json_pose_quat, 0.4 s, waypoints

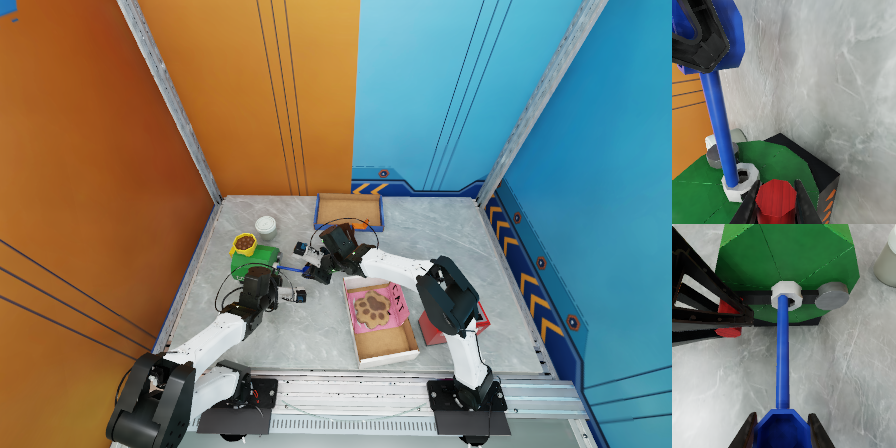R 330 142 97, 15 73 -67, 98 -20 0, 32. L 303 235 79, 76 -14 -63, -62 11 -77, 21. Camera -123 40 882, 64 1 -77, 1 -100 0
{"right": {"position": [0.330, 0.142, 0.097], "rotation": [0.257, -0.709, -0.577, -0.315], "gripper": 0.032}, "left": {"position": [0.303, 0.235, 0.079], "rotation": [0.274, -0.580, 0.694, -0.328], "gripper": 0.021}}

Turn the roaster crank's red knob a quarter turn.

{"right": {"position": [0.336, 0.152, 0.091], "rotation": [0.259, -0.706, -0.574, -0.322], "gripper": 0.000}, "left": {"position": [0.303, 0.233, 0.080], "rotation": [0.276, -0.575, 0.696, -0.330], "gripper": 0.000}}
